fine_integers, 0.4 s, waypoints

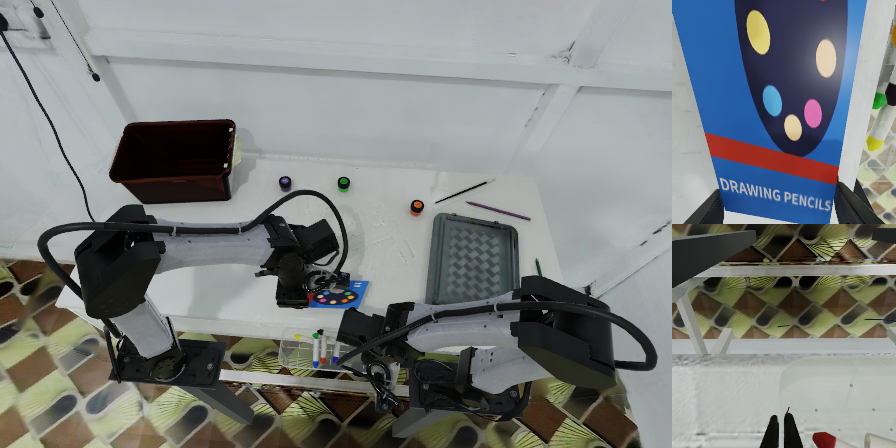R 63 -138 -6, 13 0 -99, 2 100 0, 2. L 171 56 47, 6 -8 -100, -100 -4 -5, 63. Camera -168 -43 850, 55 3 -84, 8 -100 1
6319,-13774,-629,257,30095,26,197,17064,5638,4745,22429,-21670,1523,6299

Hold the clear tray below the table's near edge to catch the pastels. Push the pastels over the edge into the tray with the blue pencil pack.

6315,-13780,-639,233,30102,10,0,24245,5484,4483,22180,-22052,1211,5656
